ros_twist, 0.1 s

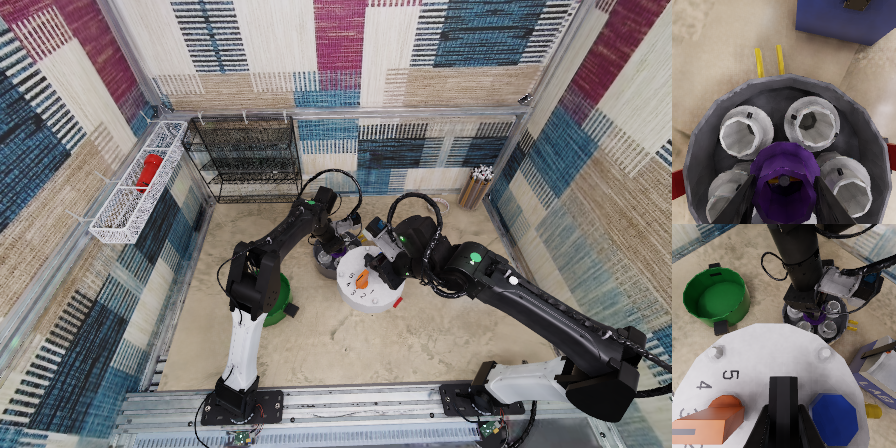R 254 -39 276, 49 51 -71, 72 -70 -1, 18. L 442 49 87, 17 -37 -91, -93 -36 -3, 43. Camera -113 60 882, 63 -1 -78, -3 -100 -1

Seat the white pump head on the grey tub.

right_twist: {linear: {x: 0.000, y: 0.000, z: 0.000}, angular: {x: 0.00, y: 0.00, z: 0.00}}
right_gripper: {position: 0.004}
left_twist: {linear: {x: 0.000, y: 0.000, z: 0.000}, angular: {x: 0.01, y: -0.01, z: -0.05}}
left_gripper: {position: 0.026}
